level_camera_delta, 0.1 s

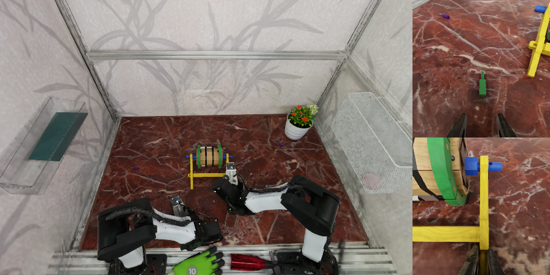R 105 856 448, -1 59 81, 100 -1 2, 10. L -109 844 312, -35 54 77, 91 0 42, 34. Camera 885, 0 78 63, 100 -1 0

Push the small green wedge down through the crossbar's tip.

R500500500500500500493 L495509514500500500501
